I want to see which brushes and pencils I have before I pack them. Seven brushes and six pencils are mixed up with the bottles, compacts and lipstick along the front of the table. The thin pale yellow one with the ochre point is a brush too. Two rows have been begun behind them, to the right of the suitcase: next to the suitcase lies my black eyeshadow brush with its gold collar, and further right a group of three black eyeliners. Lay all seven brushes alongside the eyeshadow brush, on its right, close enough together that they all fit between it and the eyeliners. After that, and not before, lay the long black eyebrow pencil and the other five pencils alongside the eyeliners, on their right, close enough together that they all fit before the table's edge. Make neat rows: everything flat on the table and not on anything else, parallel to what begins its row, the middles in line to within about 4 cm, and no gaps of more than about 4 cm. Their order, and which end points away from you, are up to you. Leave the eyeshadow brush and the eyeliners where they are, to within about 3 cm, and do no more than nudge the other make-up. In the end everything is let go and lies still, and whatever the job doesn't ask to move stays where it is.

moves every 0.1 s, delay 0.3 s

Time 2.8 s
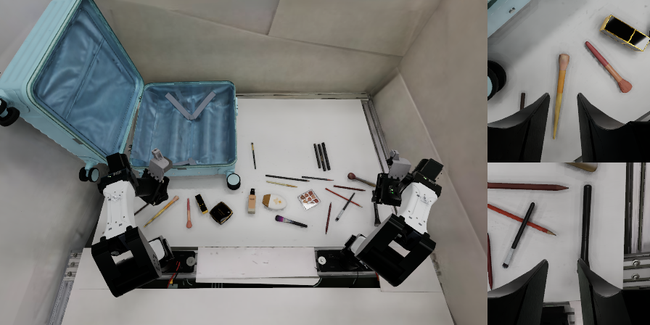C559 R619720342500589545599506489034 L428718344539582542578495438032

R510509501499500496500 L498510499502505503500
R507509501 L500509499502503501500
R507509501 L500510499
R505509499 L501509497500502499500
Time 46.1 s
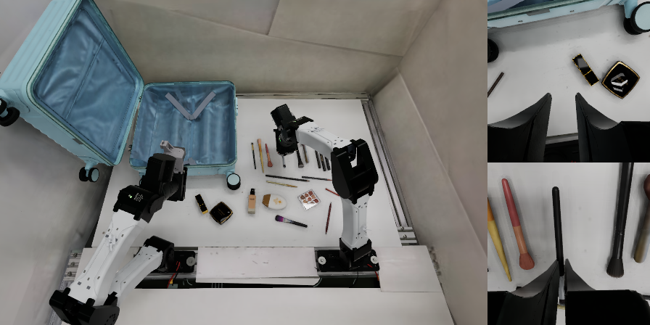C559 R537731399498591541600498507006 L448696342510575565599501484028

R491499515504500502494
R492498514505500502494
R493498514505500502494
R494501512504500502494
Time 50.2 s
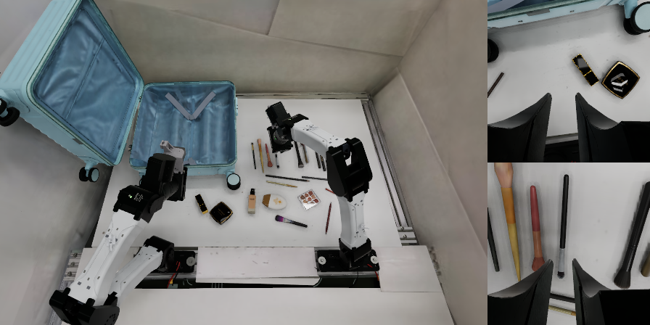C559 R534727395491591540597499524023 L448695342510575565599501484028

R500496462501469501500
R499494467503468502500
R498493470503468503500
R498495475503468503500
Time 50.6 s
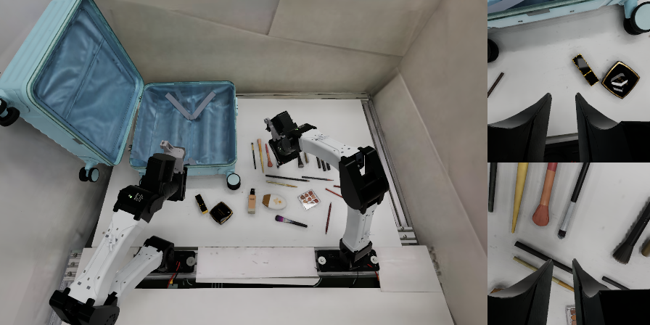C559 R536728382483593532587499549023 L448695342510575565599501484028

R499497478502468503500
R499499479501467503500
R500499480501468502500
R500499481501468502500
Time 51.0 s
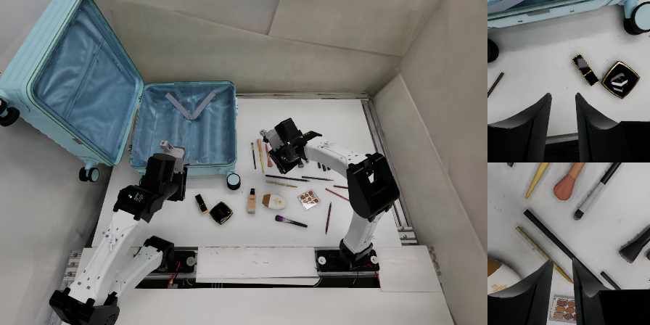C559 R536728375473592527569499572023 L448695342510575565599501484028

R501500481500468502500
R503501481499469502500
R505502481498469501500
R506504482498478501500
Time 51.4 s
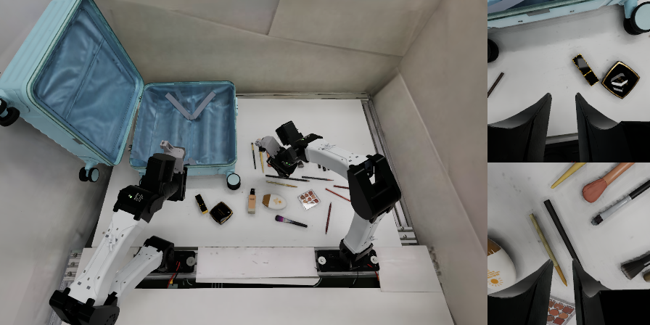C559 R534729372465592519545499589023 L448695342510575565599501484028

R506507483497486501500
R505509484497492501500
R506512484496496501500
R505509487496498501500
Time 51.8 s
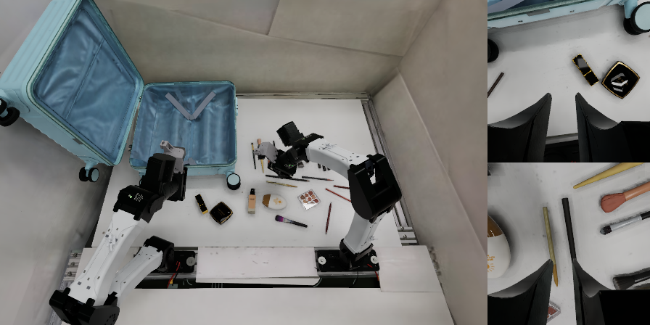C559 R534729371460591512523498597023 L448695342510575565599501484028

R503505490497499501500
R503503492497499501500
R503503492497499501500
R503503491497499501500
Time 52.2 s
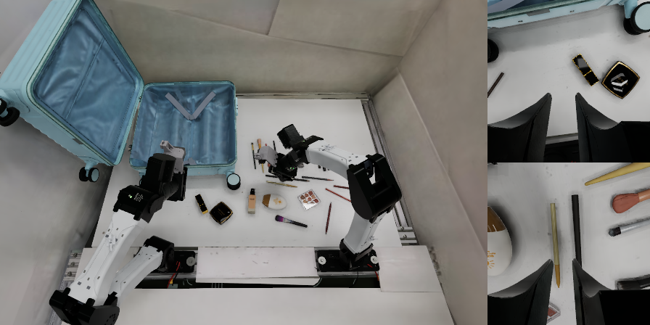C559 R534731369461592509521499598023 L448695342510575565599501484028

R503503491497500501500
R503503492497500501500
R503502494
R502499497
R501498498
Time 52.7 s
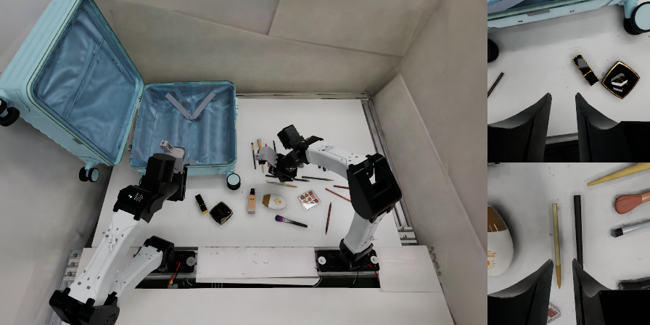C559 R535732367460592507520501598023 L448695342510575565599501484028

R500498499
R500497500
R500496500
R500497500
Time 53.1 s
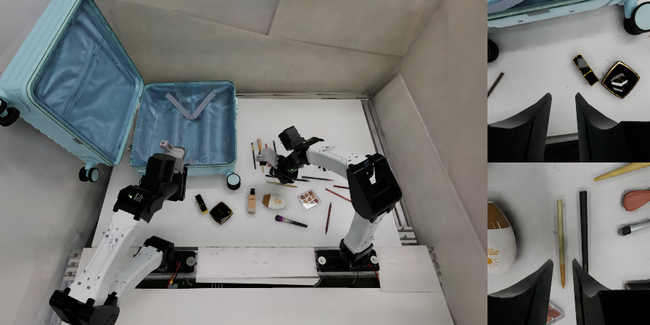C559 R535733367460591506520502598023 L448695342510575565599501484028

R500497500
hold
hold
hold
hold
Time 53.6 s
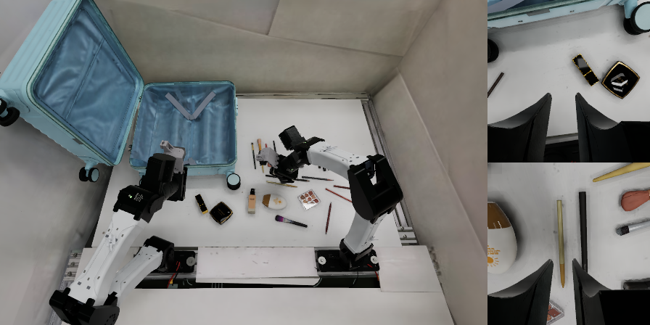C559 R535732367459591507520501598023 L448695342510575565599501484028

R498503503501500501500
R496505506503500502500
R496510506503499501500
R496513506503499501500
R496513505
R497515504
R497516503
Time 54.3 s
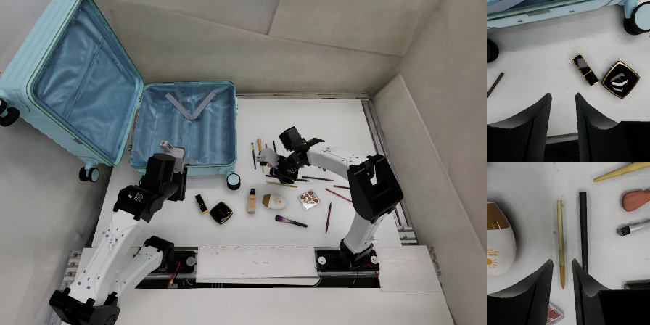C559 R535733367459591508520500598023 L448695342510575565599501484028

R497517503
R498517502499500499500
R499517500
R500516498497500499500
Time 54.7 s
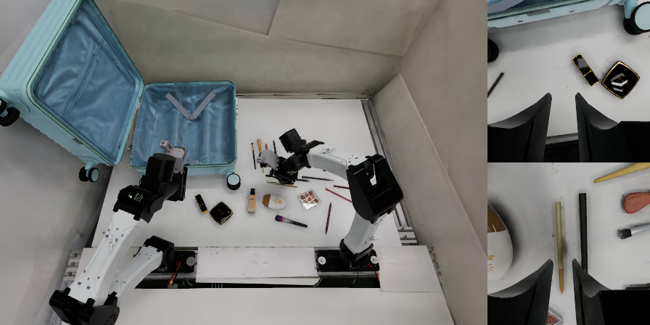C559 R535735367458590509520499598023 L448695342510575565599501484028

R500514498
R499512500
R499511500
R499510501
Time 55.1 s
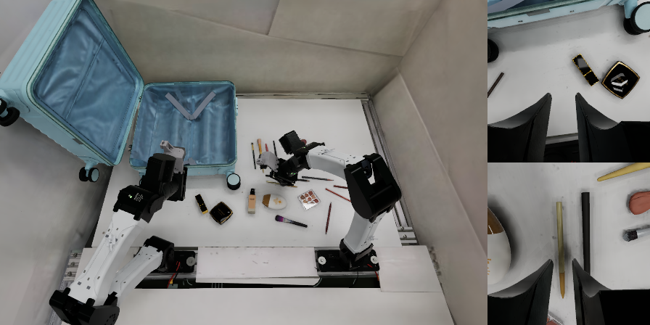C559 R535737366459591508520500598023 L448695342510575565599501484028

R499510501
R499510501
R499508501
R499505501
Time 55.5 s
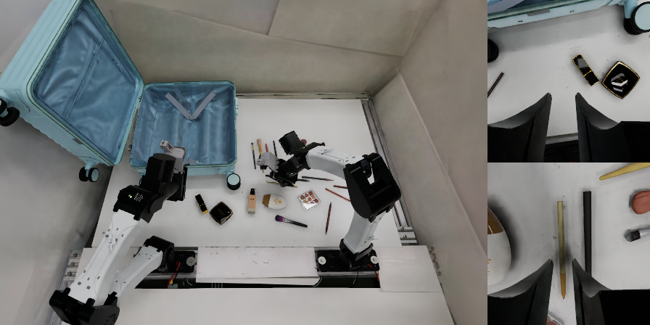C559 R535738366459591507520501598023 L448695342510575565599501484028

hold
hold
R499501501500500500477
R499501501500500500477
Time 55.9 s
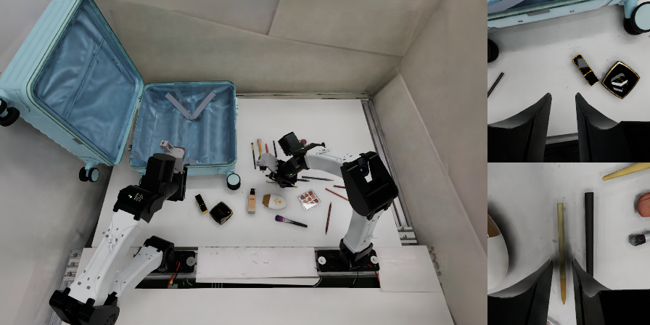C559 R535740366459591506520502598023 L448695342510575565599501484028

R499501500500500500486
R500501500500500499495
R500500500500500499495
R500500500500500499495
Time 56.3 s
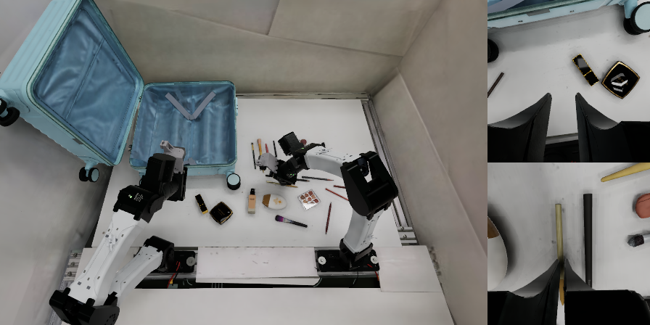C559 R535740366459591507520501598006 L448695342510575565599501484028

R500491500
R500482500
R500468501500504500495
R500455502500508500495
R500443505502516500495
R500435505503523500495
R504444517503528499495
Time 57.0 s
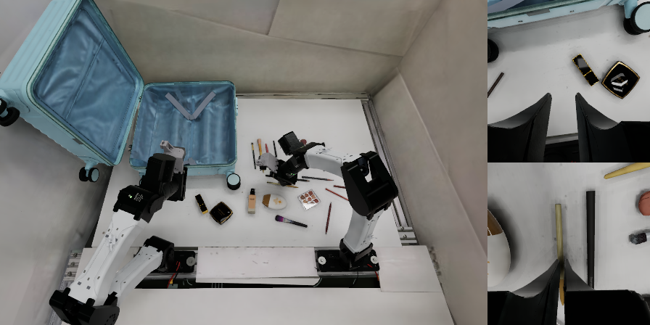C559 R535737366460592505521504598006 L448695342510575565599501484028

R506457527501531499495
R509474534500532498495
R511487534499533498495
R513496533499534497495
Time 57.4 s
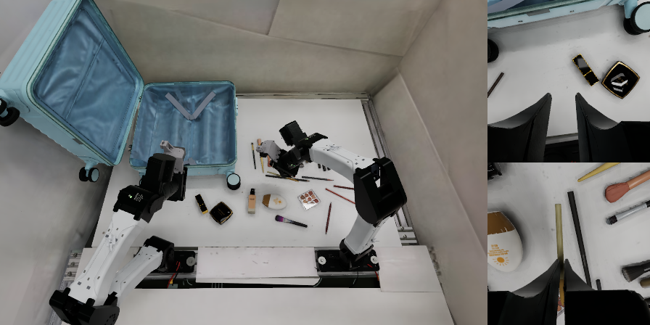C559 R534724369460591514536501593006 L448695342510575565599501484028

R513497534500535498495
R510494537502535498495
R509492541503535499495
R509492543504535499495
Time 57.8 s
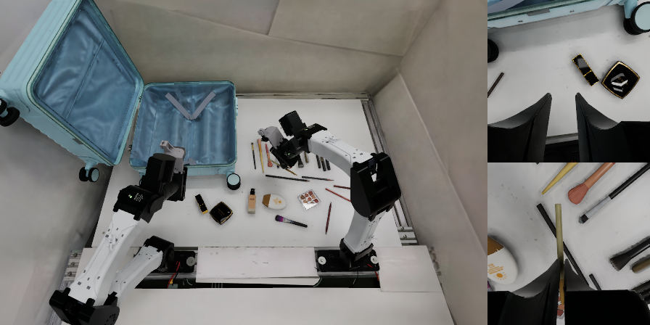C559 R536723379468592522563503578006 L448695342510575565599501484028

R509493543505535499495
R510495541505535499495
R510496540505535499495
R510498538505535499495
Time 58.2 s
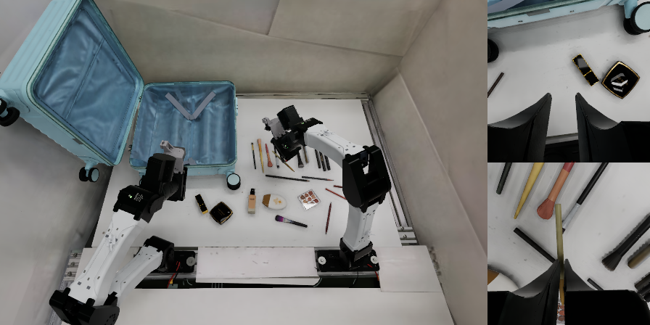C559 R537725388477593529582503557006 L448695342510575565599501484028

R510500536506535498495
R510502533506531499495
R509503532507528499495
R507503531508520500495
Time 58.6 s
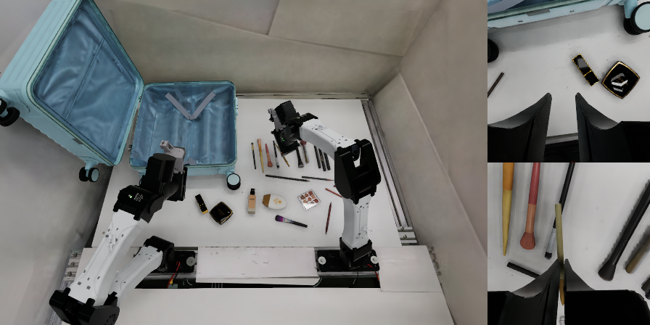C559 R538729397487593534595502532006 L448695342510575565599501484028

R505502531510513500495
R504500525510508500495
R505498521509506499495
R506498516507505499495
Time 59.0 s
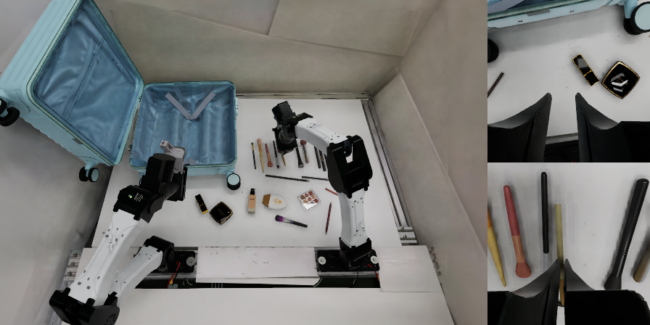C559 R539735401494593535599501515006 L448695342510575565599501484028

R508502511505505498495
R509505508504505497495
R509506506503505497495
R509506505503505497495
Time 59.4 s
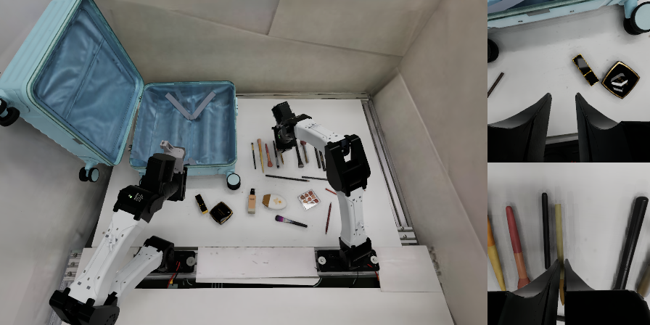C559 R538736405492592539599502514006 L448695342510575565599501484028

R510504504502505497495
R510504502502505496495
R510501503502505496495
R510500503502505497495
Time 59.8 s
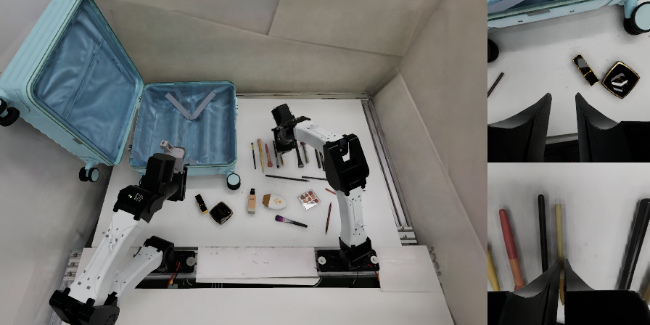C559 R538739404493592539599502514006 L448695342510575565599501484028

R510500503502505496495
R510500503502505496495
R510500503502505496495
R510500503502505496495
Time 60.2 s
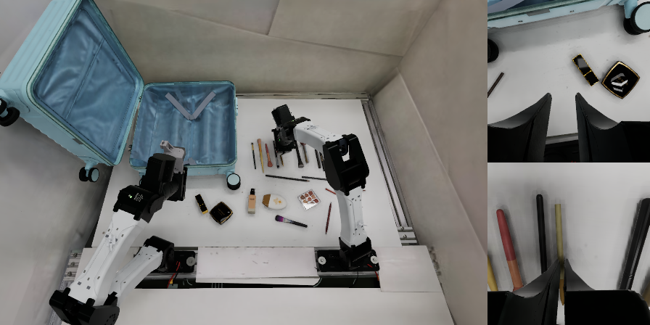C559 R538739404493592539599502513006 L448695342510575565599501484028

R509500502501504497495
R507500501501503498495
R505499501
R503499500
R503499500
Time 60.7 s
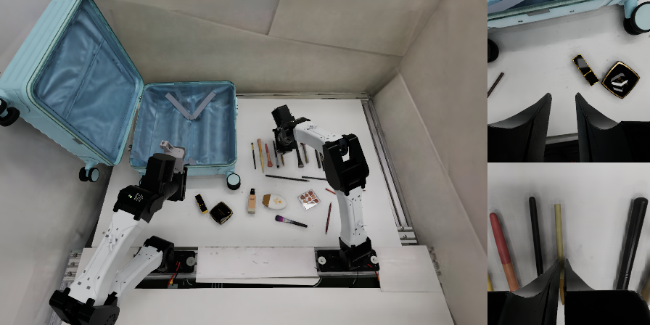C559 R540740405496592540599500511006 L448695342510575565599501484028

R503499500500500499520
R503499500500500499520
R503494500500500499518
R502488499
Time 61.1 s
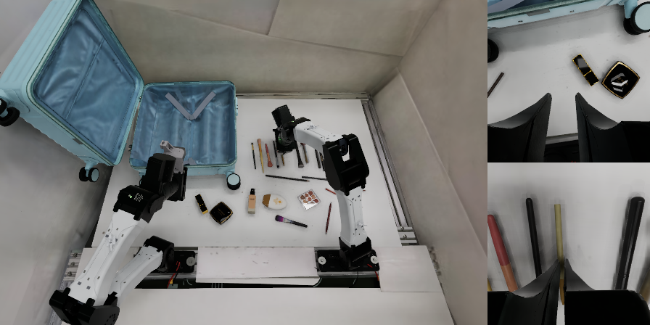C559 R540740405497591540600499509007 L448695342510575565599501484028

R501476499
R501463499
R502452483
R499442471502497502500
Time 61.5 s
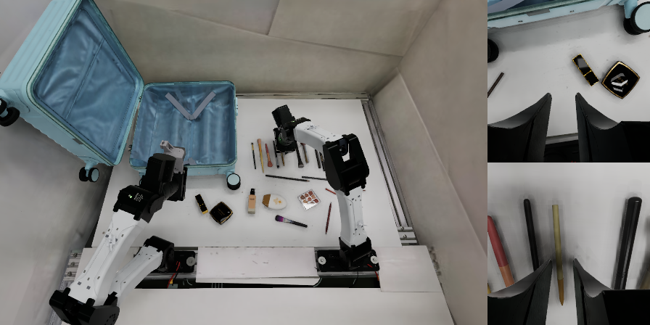C559 R540740405498591541600499509025 L448695342510575565599501484028

R498448459503494502500
R497460452503492503500
R494477451502487502500
R492488451501484502500
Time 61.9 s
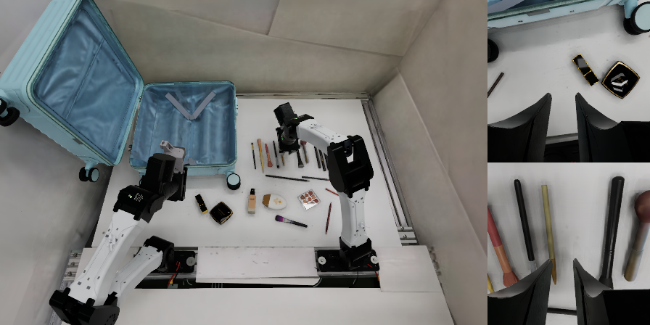C559 R544730398500592538600497508025 L448695342510575565599501484028

R491489456503480503500
R488485459504477505500
R486482461505473507500
R484482461505471507500
